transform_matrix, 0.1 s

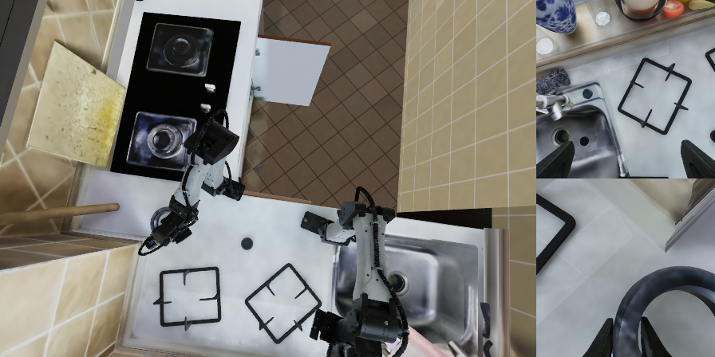R 249 -309 59, 52 -28 -81, -48 -88 -1, 24. L 275 273 328, 50 2 -87, -2 -100 -3, 94. Camera 53 3 1070, -14 -6 -99, -38 92 0
right matrix: 0.705 -0.479 0.523 0.249 -0.392 -0.878 -0.276 -0.309 0.591 -0.010 -0.807 0.059; gripper: 0.024
left matrix: 0.868 -0.017 0.496 0.275 -0.031 -0.999 0.021 0.273 0.495 -0.033 -0.868 0.328; gripper: 0.094

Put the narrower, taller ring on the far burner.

right matrix: 0.678 -0.491 0.548 0.255 -0.385 -0.871 -0.304 -0.314 0.627 -0.005 -0.779 0.067; gripper: 0.000
left matrix: 0.868 -0.018 0.496 0.275 -0.032 -0.999 0.020 0.273 0.495 -0.033 -0.868 0.328
